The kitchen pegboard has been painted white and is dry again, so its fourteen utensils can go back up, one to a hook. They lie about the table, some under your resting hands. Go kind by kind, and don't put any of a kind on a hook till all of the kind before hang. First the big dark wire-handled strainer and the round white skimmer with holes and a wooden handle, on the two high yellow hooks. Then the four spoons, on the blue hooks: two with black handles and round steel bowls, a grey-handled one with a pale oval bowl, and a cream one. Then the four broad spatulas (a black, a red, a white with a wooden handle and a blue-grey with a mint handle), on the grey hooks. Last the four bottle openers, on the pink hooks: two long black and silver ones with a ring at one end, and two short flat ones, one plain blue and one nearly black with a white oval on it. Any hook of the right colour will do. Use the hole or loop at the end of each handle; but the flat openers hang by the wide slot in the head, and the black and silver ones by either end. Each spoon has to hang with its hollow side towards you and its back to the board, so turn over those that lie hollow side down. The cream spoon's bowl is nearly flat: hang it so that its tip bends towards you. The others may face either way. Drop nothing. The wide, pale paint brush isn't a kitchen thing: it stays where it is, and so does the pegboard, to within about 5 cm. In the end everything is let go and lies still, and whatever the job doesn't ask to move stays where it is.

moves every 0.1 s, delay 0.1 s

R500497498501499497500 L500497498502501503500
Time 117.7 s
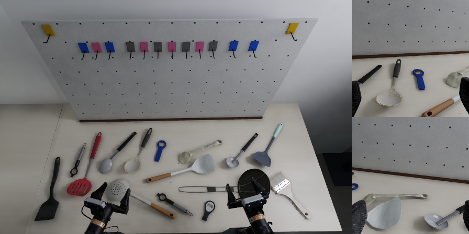C557 R568741330476512596597499525100 L444742323532512594594485470100

R500494497502498493500 L500495497504501506500
R498491494501496486492 L503491493506505514492
R496487492501493480492 L505488490508507520492
R492488492498489473489 L511487487508512528489
R489492492494486469492 L515488485507516532492
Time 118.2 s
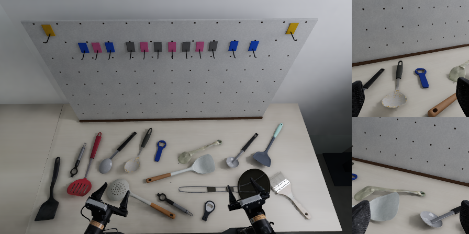C557 R566739328472517594593482531089 L445740320536513593593506464089

R487501496489484468491 L520494485503520534490
R485508498486483468495 L522500485500521533494
R484514500483483471494 L524508487496522532493
R485516502482483472500 L524512489494522531495
R485517503481483474494 L525514490491522528493
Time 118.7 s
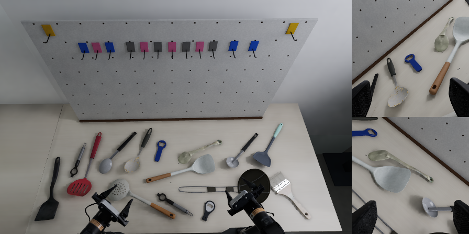C557 R559744327465549580569455557077 L455741315550535579566543439076

R486518504481483475500 L525515491490522527495
R485520505481482475494 L524516492489522526494
R484521505480482477500 L523517493489522525500
R485522506479483478495 L523518493488523524494
R485523506480482478500 L524519493487523523500
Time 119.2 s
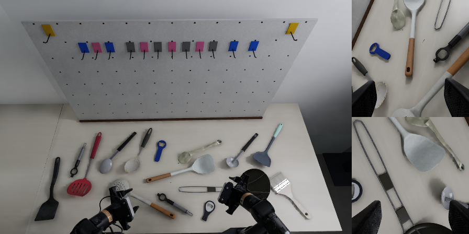C557 R553754329473580553536457583068 L464749312552566554525549417067

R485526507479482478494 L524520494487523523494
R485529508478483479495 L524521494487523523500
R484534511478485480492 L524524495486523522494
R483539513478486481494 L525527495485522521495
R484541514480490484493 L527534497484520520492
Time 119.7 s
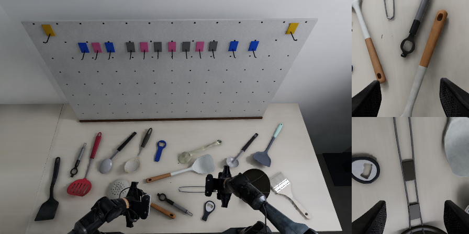C557 R547767331489597523509478597058 L472757310540588527487535407058

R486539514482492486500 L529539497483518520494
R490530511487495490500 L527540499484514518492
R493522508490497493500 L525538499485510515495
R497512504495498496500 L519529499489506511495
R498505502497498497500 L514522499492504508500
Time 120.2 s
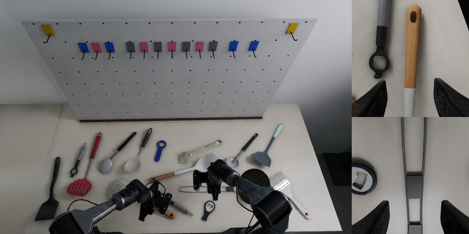C557 R542781336503600502501498600053 L483773311518598500463507407047

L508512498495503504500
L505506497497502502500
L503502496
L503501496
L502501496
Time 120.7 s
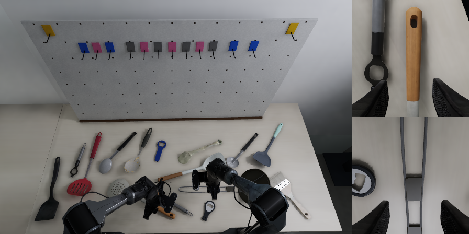C557 R542782336504600501500499600053 L485778312514599495461501408045

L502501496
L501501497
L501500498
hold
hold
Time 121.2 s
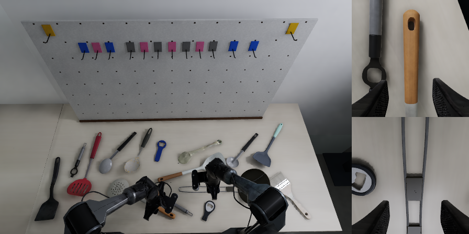C557 R542782336505600500499500600053 L485778311513599494460500408045

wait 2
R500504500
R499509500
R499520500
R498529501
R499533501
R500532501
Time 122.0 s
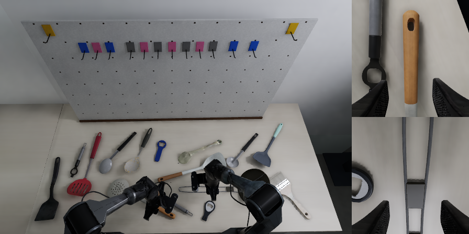C557 R542788336506600499498501600053 L486778311513599494460500408045

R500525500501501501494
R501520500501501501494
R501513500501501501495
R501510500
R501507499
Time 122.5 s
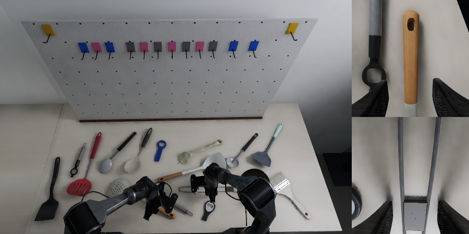C557 R542796336506600500497501600045 L486778311513599494460500408045

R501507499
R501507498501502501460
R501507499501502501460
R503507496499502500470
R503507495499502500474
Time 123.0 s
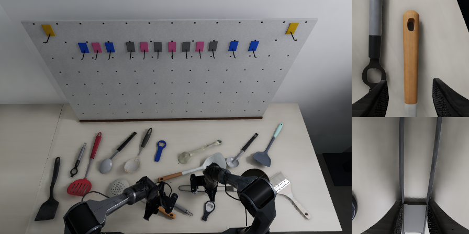C557 R541796337505600501497499600026 L486778311513599494460500408045

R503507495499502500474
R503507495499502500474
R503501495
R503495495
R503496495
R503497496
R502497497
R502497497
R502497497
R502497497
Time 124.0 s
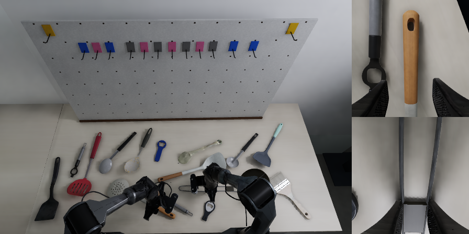C557 R541795337505600501497499600026 L486778311513599494460500408045

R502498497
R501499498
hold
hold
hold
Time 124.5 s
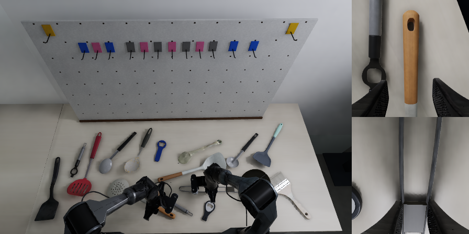C557 R542795336505600501497499600026 L486778311513599494460500408045

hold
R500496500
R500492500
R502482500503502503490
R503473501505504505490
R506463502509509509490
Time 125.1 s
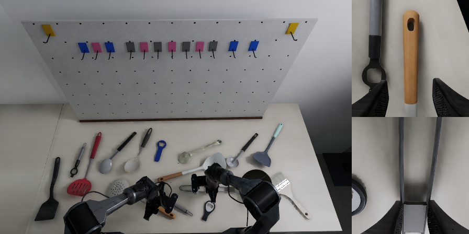C557 R542790336502600503500497600026 L486778311513599494460500408045

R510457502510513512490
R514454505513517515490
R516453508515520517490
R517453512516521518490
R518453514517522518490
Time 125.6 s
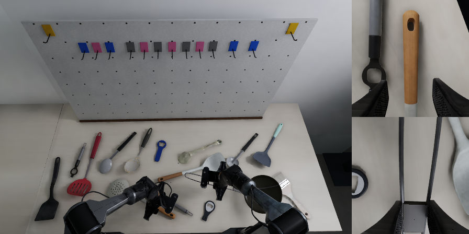C557 R548770339485596523526481595026 L486778311513599494460500408045

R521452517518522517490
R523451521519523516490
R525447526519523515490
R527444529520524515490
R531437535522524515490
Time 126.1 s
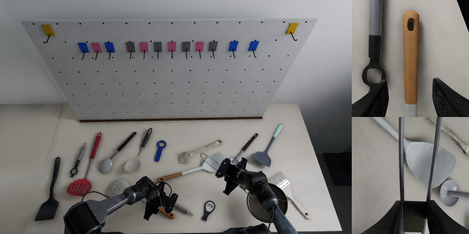C557 R559751345477584549560472575026 L486778311513599494460500408045

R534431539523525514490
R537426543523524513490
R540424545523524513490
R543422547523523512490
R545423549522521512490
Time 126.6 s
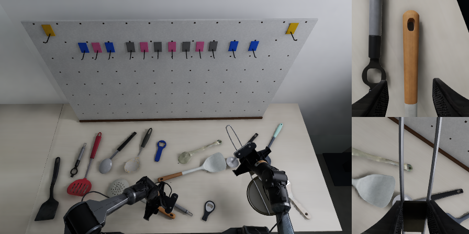C557 R572727358483566573584471546026 L486778311513599494460500408045

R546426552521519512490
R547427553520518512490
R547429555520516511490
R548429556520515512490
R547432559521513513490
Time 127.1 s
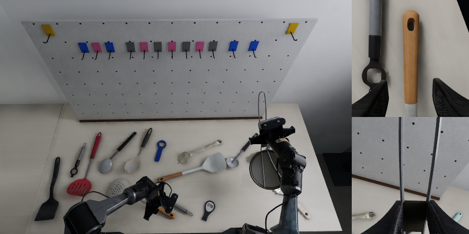C557 R591698380494543590597481515026 L486778311513599494460500408045

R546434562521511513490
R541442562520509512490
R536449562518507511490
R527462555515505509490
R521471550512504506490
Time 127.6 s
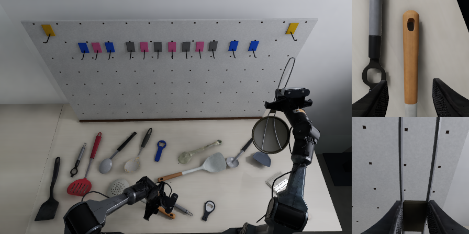C557 R605679405498523597600497503026 L486778311513599494460500408045

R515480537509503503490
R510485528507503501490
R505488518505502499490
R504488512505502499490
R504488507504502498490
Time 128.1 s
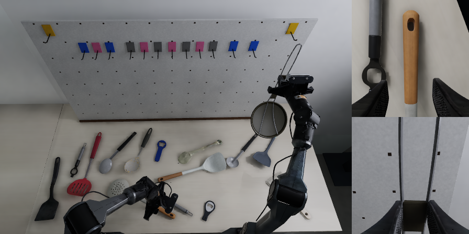C557 R608677415498519598600502502026 L486778311513599494460500408045

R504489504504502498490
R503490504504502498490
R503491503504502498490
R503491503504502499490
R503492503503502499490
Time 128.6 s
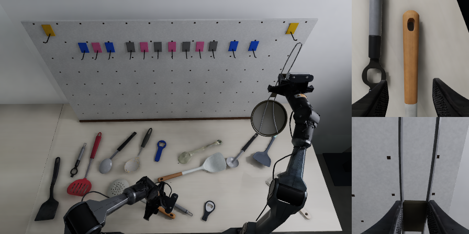C557 R609676416499518598600501501026 L486778311513599494460500408045

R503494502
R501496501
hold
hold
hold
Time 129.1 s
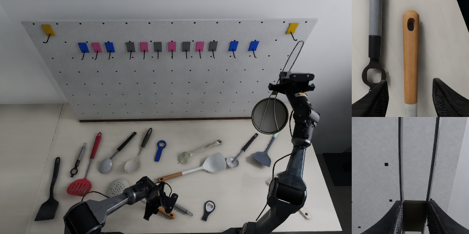C557 R609674416500516599600500500026 L486778311513599494460500408045

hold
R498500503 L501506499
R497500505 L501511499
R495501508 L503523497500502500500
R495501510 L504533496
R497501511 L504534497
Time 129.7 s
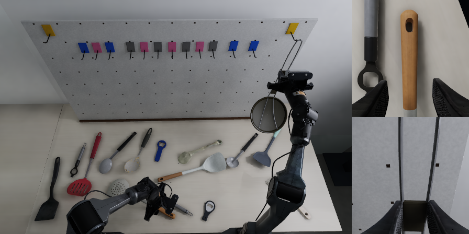C557 R608674419500516599600500500026 L486783310512599492459498409045

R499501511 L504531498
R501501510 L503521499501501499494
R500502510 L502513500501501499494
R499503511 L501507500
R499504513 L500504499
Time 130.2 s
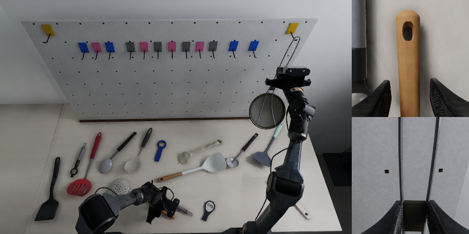C557 R608675423501515599600500499026 L487791310513599492458498409039

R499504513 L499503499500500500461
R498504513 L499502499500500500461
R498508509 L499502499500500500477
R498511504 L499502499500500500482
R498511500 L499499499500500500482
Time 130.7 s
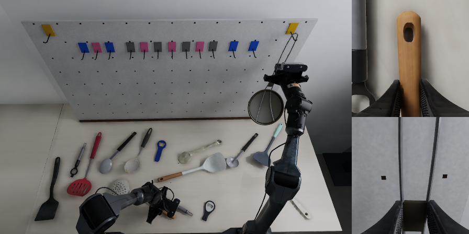C557 R608676429501515599600500499026 L488792310513599492458499409019

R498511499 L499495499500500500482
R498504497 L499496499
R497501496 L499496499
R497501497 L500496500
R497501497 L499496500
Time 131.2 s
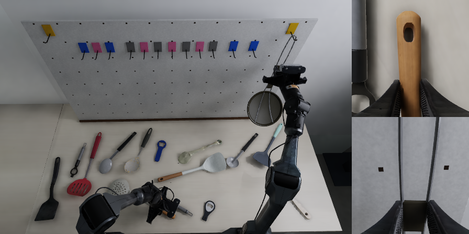C557 R608679429502516599600501498026 L488792310513599492458499409019

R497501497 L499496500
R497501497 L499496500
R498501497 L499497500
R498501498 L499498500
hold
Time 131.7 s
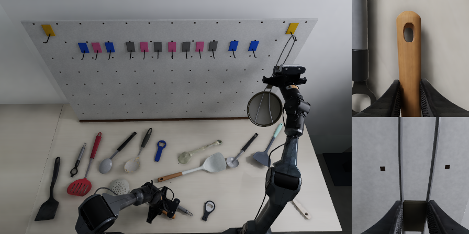C557 R608679429501516599600501499026 L488791310513599493457499410019

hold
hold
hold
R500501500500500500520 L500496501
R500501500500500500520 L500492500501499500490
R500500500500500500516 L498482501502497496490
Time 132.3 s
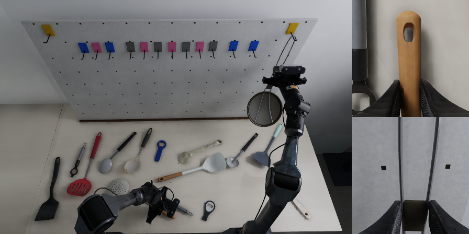C557 R607679428501516599600500499036 L487790309513599492458499409019

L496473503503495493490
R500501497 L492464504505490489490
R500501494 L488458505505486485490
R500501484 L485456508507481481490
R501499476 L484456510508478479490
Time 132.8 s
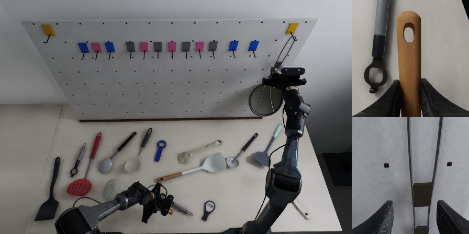C557 R606679427500517599600501500044 L484776311526596502468511406019

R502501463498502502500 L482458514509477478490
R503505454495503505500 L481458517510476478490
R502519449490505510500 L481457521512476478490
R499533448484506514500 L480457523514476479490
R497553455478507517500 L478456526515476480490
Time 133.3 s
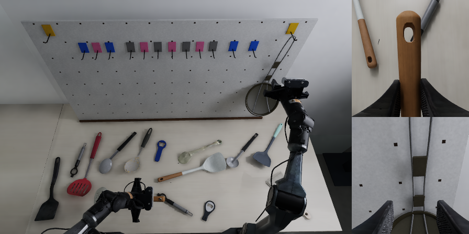C557 R605681410500523597600507498044 L475759315548584527504529404019

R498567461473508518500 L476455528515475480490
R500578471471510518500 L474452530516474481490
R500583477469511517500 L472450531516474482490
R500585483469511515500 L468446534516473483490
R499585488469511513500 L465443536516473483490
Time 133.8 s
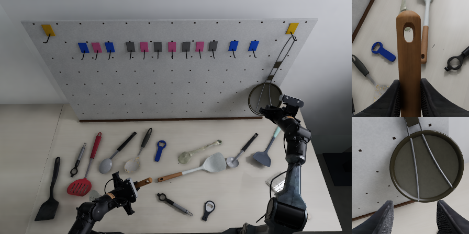C557 R604708395502557582594526480044 L463742325550563559543541420019

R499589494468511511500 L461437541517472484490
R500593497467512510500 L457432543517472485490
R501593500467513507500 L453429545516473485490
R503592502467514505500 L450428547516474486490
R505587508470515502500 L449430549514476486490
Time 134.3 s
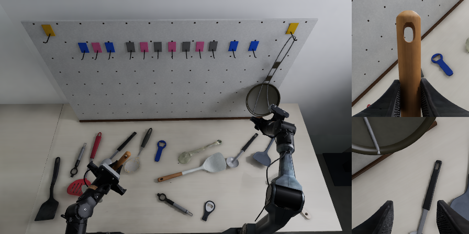C557 R602744393502586550585525454044 L446718340533539586577542452019

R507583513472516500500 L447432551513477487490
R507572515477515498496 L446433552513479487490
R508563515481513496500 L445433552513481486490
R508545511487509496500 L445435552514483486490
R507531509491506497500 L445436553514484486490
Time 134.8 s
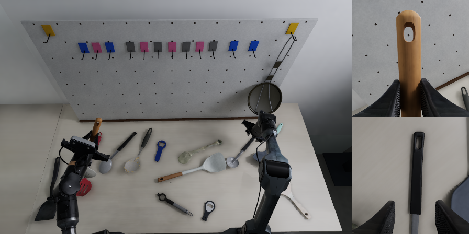C557 R603774399508598519575507434041 L426692359512521597592533481019

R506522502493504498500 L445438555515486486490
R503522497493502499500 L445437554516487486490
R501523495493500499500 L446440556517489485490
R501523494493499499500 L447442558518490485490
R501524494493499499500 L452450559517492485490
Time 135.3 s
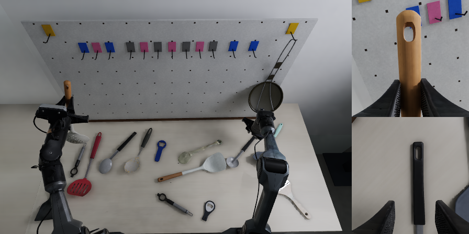C557 R605774401511598518571505430041 L405669382499501600598517501019

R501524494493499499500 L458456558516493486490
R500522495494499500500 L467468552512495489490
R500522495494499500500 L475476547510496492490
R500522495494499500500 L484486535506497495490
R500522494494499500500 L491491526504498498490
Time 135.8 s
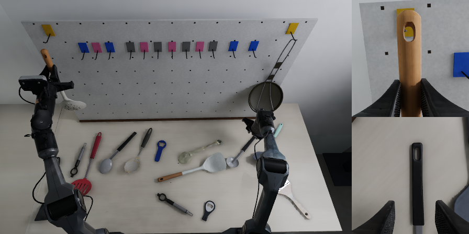C557 R605774401512598518571504430041 L390656404492486599600502509019

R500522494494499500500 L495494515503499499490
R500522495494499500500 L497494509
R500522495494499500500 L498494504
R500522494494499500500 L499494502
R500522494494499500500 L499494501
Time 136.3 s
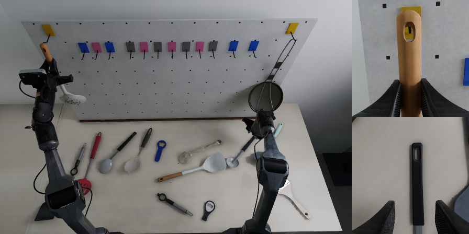C557 R605774401512598518571504430041 L388656410491485598600501509019

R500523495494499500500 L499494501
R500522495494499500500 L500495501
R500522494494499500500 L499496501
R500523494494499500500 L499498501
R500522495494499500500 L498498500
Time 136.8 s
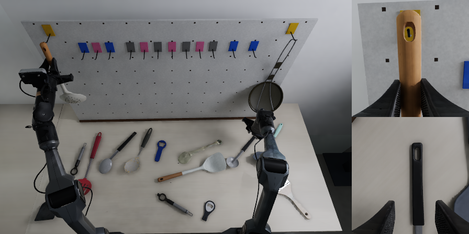C557 R605774401512598518571504430041 L388655410491484598600501509019

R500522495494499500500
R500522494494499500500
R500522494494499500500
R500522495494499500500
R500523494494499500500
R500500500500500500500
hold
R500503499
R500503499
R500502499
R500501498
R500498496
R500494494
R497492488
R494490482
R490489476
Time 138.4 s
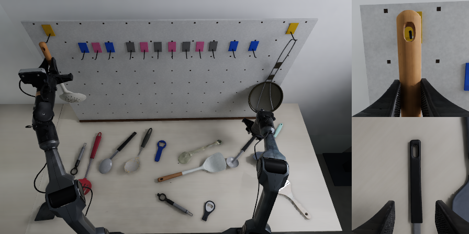C557 R605774399512598516572503430041 L388655410490483598600501510019

R487488473
R484494475
R482500478503501499500
R483511485
R486520490501501499500
